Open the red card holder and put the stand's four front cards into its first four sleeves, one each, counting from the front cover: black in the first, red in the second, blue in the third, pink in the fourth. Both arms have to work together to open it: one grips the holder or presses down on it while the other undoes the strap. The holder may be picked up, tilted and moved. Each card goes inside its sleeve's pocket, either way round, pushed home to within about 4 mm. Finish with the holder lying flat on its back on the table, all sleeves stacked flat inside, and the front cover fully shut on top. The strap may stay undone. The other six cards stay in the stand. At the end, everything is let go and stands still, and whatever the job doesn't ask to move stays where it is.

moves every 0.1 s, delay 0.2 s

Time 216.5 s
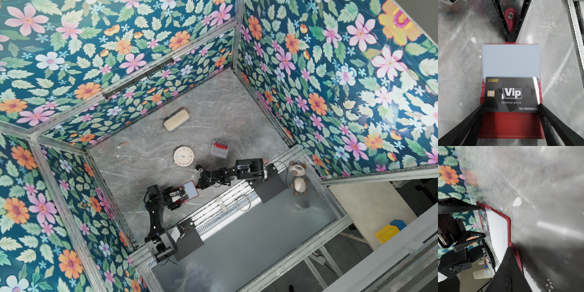C578 R467842257429560463554580526000 L441844246545586524543503410085

hold
hold
hold
hold
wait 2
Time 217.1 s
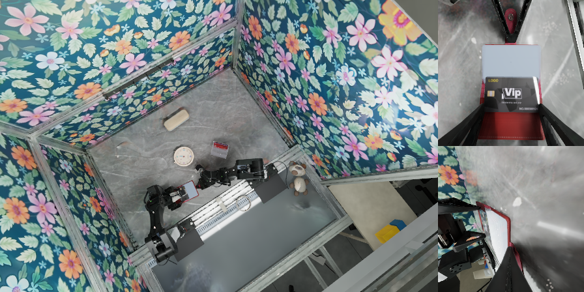C578 R467842257429560463554580526000 L441844246545586524543503410085

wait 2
L500500502500500499500
L501500502500500498500
L503500503500500497500
L504499504501500497500
L505499504
L507499504
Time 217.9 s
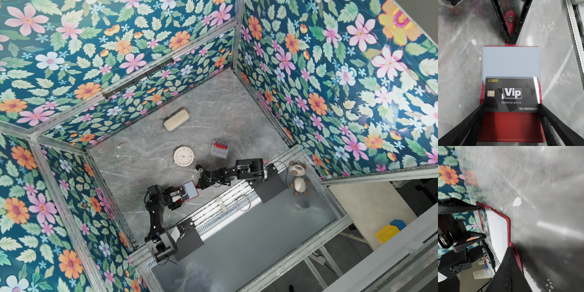C578 R467843257429560463554580526000 L442844246546585525543503410085

L508499504
L507499504
L507499504500499497500
L508499505500499497500
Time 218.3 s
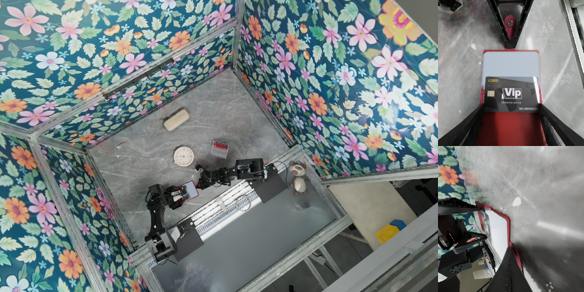C578 R468842257429560463555580526000 L444844247547585525542503409085

L509499505500499497500
L510499505500499497500
L510500505500498497500
L510500505500498497500
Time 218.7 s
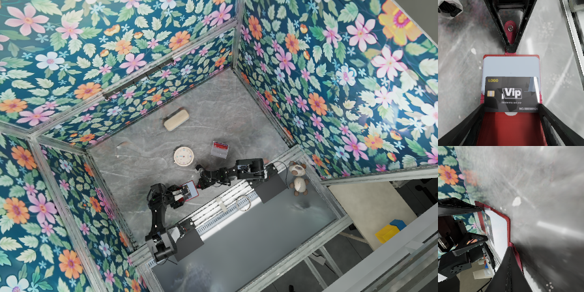C578 R468843257430561463555580526000 L446844249548584525542503409085

L506499504500498497500
L503499503
L501499502
L501499501
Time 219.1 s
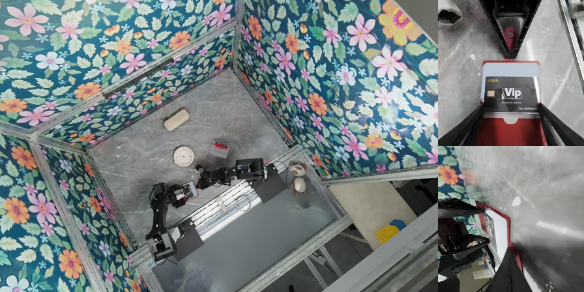C578 R468843257430561463555580526000 L448844250549583525542503409085

hold
hold
R502492501
R504484501
R504484500
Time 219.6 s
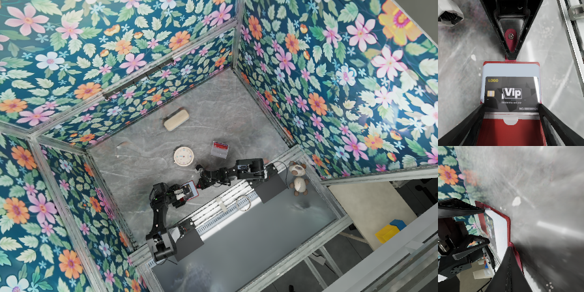C578 R468843257430561463555580526000 L448844250550583526543502410085

R502479500 L500499501502501495500
R498474500500500505500 L500499501504502492500
R496470501500501506500 L500498501505503490500
R493469500500500508500 L500498501506504491500
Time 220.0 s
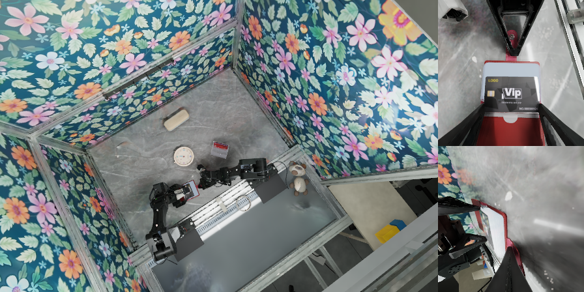C578 R471842257434565463560576526000 L449844250552581526543502410085

R488471499498501513514 L501498501508504488500
R484473498496501518507 L501498500510503483500
R482473498494502522505 L501498500512503479500
R479471497493502525500 L502498500514503478500
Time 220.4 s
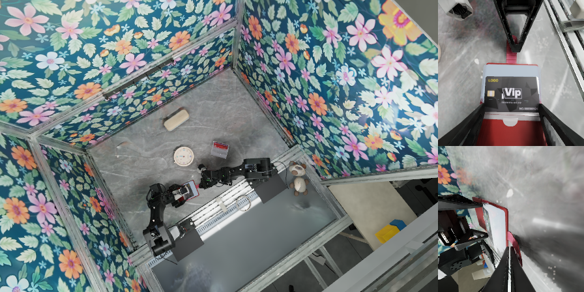C578 R472840257434566464561575526007 L448844250562573529543500410085

R477469495492501526506 L503496500512504485500
R476466494491501528500 L503495500508504492500
R478464494492500525500 L502495499504504498500
R480464495494499521500 L501496499502503499500
